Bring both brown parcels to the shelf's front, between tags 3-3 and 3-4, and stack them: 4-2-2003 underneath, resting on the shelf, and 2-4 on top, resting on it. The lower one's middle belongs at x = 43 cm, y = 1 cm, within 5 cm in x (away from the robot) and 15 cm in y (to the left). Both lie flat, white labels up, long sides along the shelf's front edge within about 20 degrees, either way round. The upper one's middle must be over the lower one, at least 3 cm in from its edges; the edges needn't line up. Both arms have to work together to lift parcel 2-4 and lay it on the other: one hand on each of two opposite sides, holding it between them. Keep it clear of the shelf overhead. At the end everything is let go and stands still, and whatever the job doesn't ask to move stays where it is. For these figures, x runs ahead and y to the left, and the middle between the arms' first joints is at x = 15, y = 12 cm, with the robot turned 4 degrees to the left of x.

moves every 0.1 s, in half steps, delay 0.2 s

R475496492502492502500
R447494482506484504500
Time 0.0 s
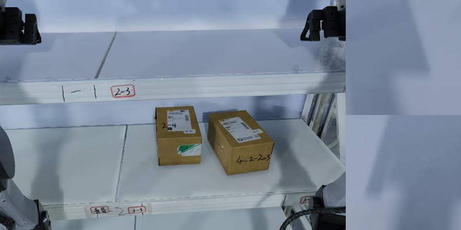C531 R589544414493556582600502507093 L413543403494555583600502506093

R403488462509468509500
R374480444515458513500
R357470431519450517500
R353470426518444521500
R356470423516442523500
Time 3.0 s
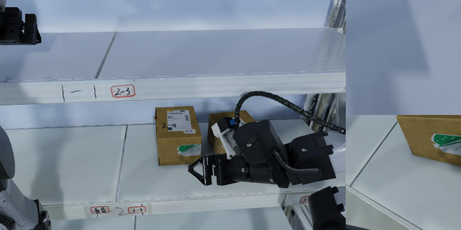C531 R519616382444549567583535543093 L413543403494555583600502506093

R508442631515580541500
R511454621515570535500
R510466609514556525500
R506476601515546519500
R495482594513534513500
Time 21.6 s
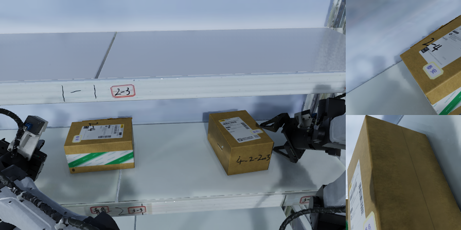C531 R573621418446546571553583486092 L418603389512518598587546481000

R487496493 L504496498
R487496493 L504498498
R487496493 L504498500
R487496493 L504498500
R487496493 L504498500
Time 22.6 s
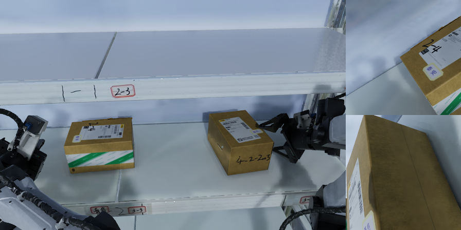C531 R572622418446547570554583486092 L418602389513517598587546481000

R494492498 L504500498
R494492498 L504500498
R494492498
R494492498
R494490498
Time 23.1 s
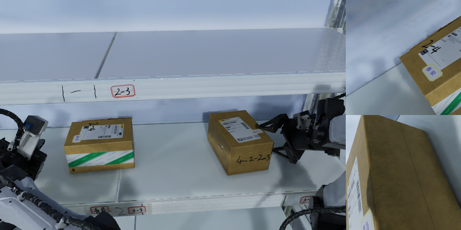C531 R572622418446547570554583486092 L418602389513517598586546480000

R494492498
R496494498
R496496498
R496498498
R496496498
R496496498
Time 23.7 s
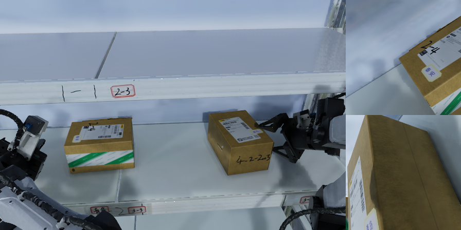C531 R572621418446546570554583487092 L419602388514517598586547480000

R496496498
R480502498500492498500
R466508499500484498500
R458520501496480496500
R464530501492480493500
R476538498491486491500
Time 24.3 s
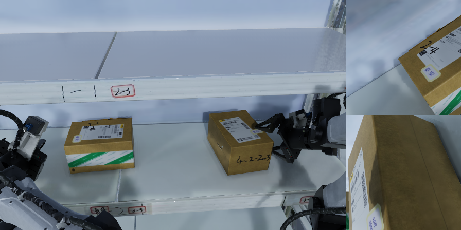C531 R567622417441548565555583489092 L419602388514517598586547480000

R485544493487490491500
R493554485481496490500
R500558480477498492500
R504570470471502490500
R509584459465504487500
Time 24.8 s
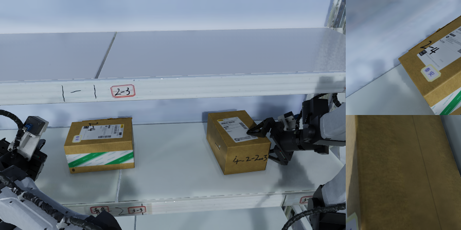C531 R564626418439552560559580491093 L419602388514517598586547480000

R516594447459506485500
R521606437453508482500
R528614424447508482500
R533622410443510480500
R540616395445510482500
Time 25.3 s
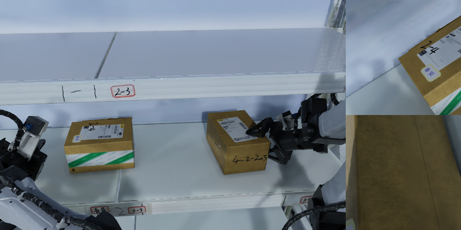C531 R563627419438552559560579494093 L419602388514517598586547480000

R544614377445508484500
R547610361447510486500
R541606357449508488500
R533606352451508490500
R525606352450508492500
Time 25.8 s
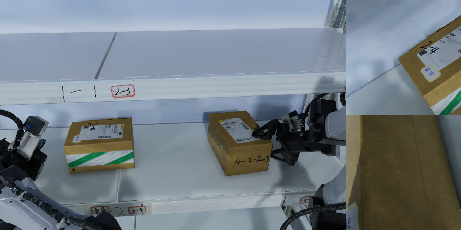C531 R568626415440552561563577497094 L419602388514517598586547480000

R517606357450508494500
R510608364448508496500
R503604386448508496500
R497602406448508494500
R496600417448508492500
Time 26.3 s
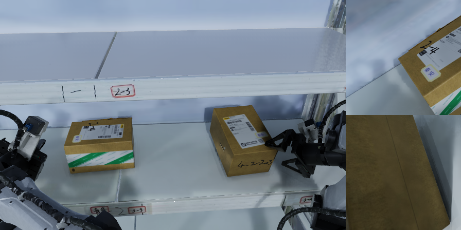C531 R574626403441550564564577499094 L419602388514517598586547480000

R496600423448508492500
R498600426448508492500
R498600426448508492500
R498600426448508492500
R498600426448508492500
R499594438450508494500 L515504509498506500500
R502590452450506494500 L531508518496514500500
R501586466452506494500 L546512528494522502500
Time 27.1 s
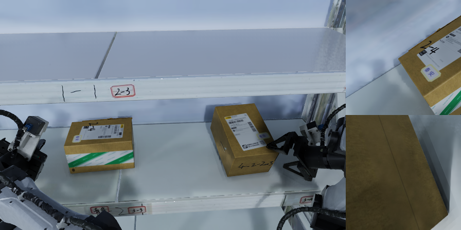C531 R574626402441550564564577499094 L419602388514517598586547480000

R502582478454506492500 L548512532492524501500
R503578486459506491500 L544514531492520501500
R503574490461506491500 L546512532494518502500
R502568494465506491500 L548506532496518504500
R502560496467506491500 L550506532496518504500
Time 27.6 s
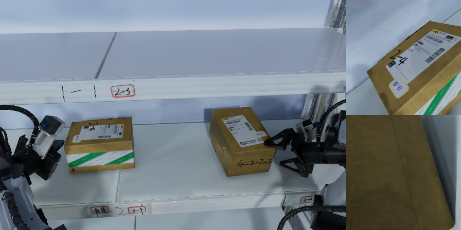C531 R573626406437550560561579498094 L430606392532522592581544461000

R502552496470506494500 L554506532496516504500
R502544498476506496500 L558502531498516506500
R498532502482504501500 L566498531500516506500
R496518506490502501500 L568498533500516506500
R502502506496504506500 L576496534502516506500
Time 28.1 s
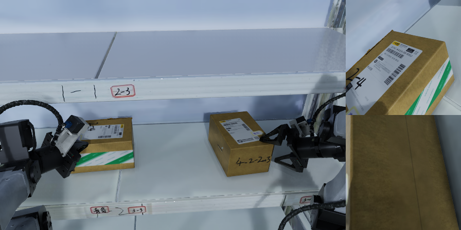C531 R571627410433550555559581498094 L446611396550531581570541441000

R508488507501504508500 L582490534503514508500
R523476508505510510500 L587480537507512509500
R535466509507514515500 L589470541512510507500
R539462511509516515491 L591466545512504505500
R533462509509512515491 L595468545512502505500
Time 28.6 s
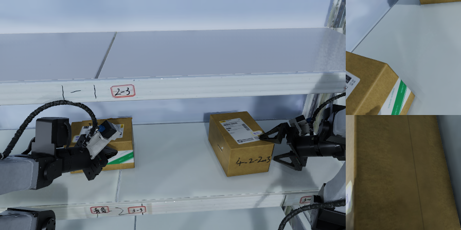C531 R573625412434547558557582497093 L465619397562542567554538425000

R524472506505508514480 L599468546514500503500
R520478506503506514485 L601466546516498501500
R514486503501504512476 L603468546516496499500
R512496503497504512483 L605470544516494499500
R508504501495504512475 L605472540516492497500
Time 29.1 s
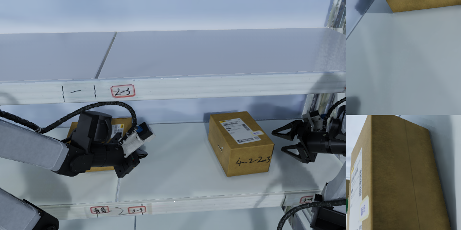C531 R579620414437542565554584498063 L486623399563550559544541420000

R506508502495504510484 L607476538516490497500
R504510502495502510475 L610480535518488495500
R502514502495502510483 L614484535518488495500
R500518500493500510480 L610486533519486493500
R498518498493500508488 L608486530519486491500
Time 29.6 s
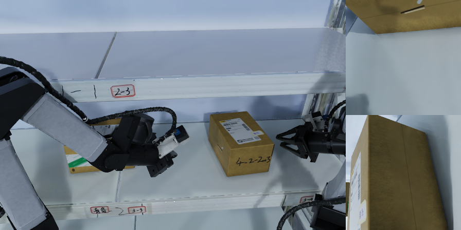C531 R580622414436542565552585496021 L507626402561551560539547421000

R496520498493498508491 L602486528519484489500
R494520498494498506500 L598488526517484489500
R494518498494498506493 L581488522515486487500
R496514498 L567486519515486487500
R496510498 L543484517511488487500
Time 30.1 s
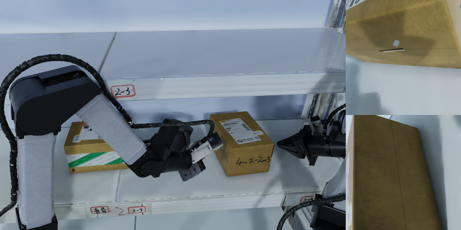C531 R580625415436543563550586493000 L525630404558548566541553425000

R496508498 L529480514509492489500
R496508496 L519476512507494488500
R494508496 L519476510507496488500
R494508496 L519478510507496488500
R494508496 L519478508505496488500
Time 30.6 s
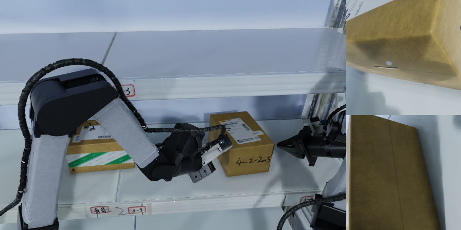C531 R580626415436543563550586493000 L528630405556546569543555428000

R494508496 L519480508505496490500
R494508496 L517480507505496490500
R494508494 L517482507505496490500
R496508494 L520482506505498490500
R496508494 L520482506505498490500
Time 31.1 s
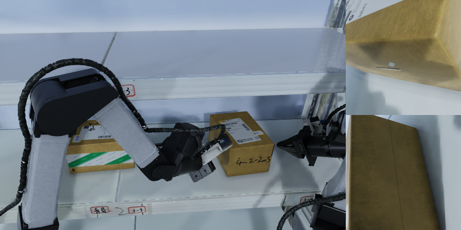C531 R580626415435543563550586493000 L528630406556545569544555429000

R496508494 L520482506505498490500
R496508494 L520482506505498490500
R496508494 L520482506505498490500
R496506494 L518484505505498492500
R496504496 L512490503502498494500
R496504496 L504496502
R496504496
R496504496
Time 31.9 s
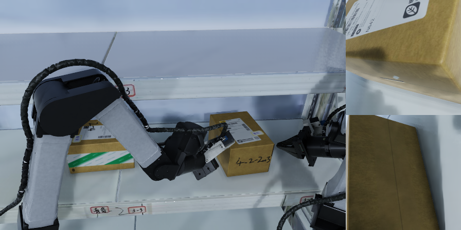C531 R580626415435543563550586493000 L531628406557542571546555430000

R496504496
R496504496
R496504496
R496502496
R496502496
R496502496
R479508492496494498500 L516506503502496500500
R459514489493490491500 L529514508504494502500
R443514484491484489500 L546512508506494500500
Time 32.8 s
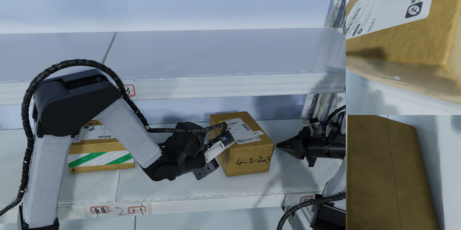C531 R579627415435543562550586492000 L531628407557541571547554431000

R445512482489486489500 L548504504506496496500
R457506483491490491500 L546484496507500490500
R460504477486490497500 L547468488505506486500
R461502461484492503500 L554458470505514482500
R464498445480494504500 L564452455504520480500
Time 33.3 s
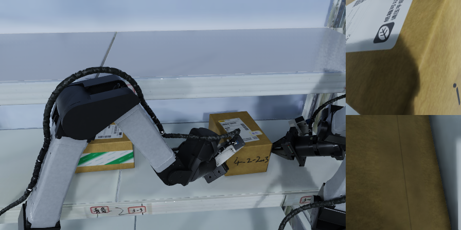C531 R571628414434550556558582496000 L537631408552540576550558435000

R471498430477498506500 L565456443503522482500
R478502416475500506500 L565460437501524482500
R479506404471502510500 L566458429501526482500
R480508396469502510500 L566458423500528480500
R476508398469502512500 L564458425500528480500
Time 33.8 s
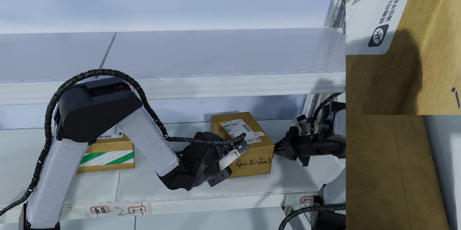C531 R573626408442557558564576490000 L539631404552539576549559436000

R474510400471502514500 L562458427500528480500
R467512407471500518500 L557458432500528480500
R465514413473498518500 L553458436498528480500
R459512431474494520500 L548456448498526480500
R456512442478492522500 L548456454498526480500
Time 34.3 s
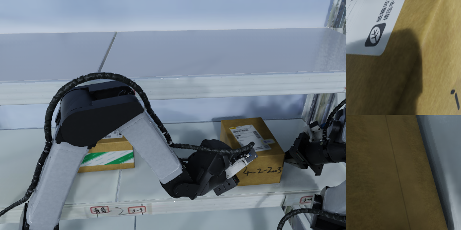C531 R577626399450563559567571480000 L542631397554539574547559434000

R456510452480492525500 L545456457498524480500
R455508454482492525500 L545454457498524480500
R455508456482492525500 L545456459498524480500
R455508456482492525500 L545456459498524480500
R455508458484492525500 L545456459500524480500
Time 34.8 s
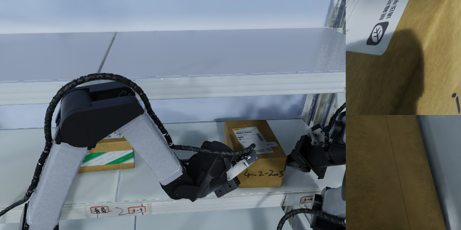C531 R577626396452566558568570477000 L542632396555540574547559434000

R455508458484492525500 L545456459500524480500
R466510471483492515500 L534466477499516484500
R479512484482494503500 L523476494501508488500
R492510493483496493500 L500476506503502492500
R504500504485500483500 L479478516502494494500
R497494492485498483500 L451464512504492494500
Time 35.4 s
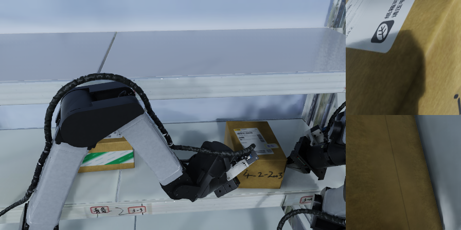C531 R577628396454569556570567476000 L542632396554539574547559435000

R490494475483498483500 L421448506506488494500
R465492465485490489500 L407440505506486494500
R447488462487484493500 L407436511509482493500
R427490464488476497500 L407448513508480495500
R420490470490472499500 L399464510508478499500
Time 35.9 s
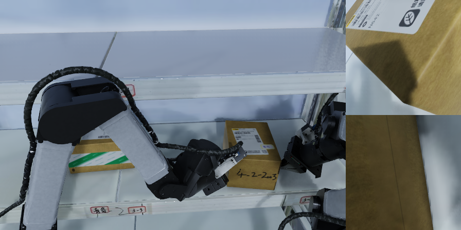C531 R572628393455577546578559477000 L532627396551537577550560438000

R413490481496472502500 L395470508508476501500
R410488493502472502500 L393468508508476501500
R405486511510476503500 L395468506508476499500
R402486527516478503500 L395472504508476499500
R400486544524486506500 L398478502508476501500
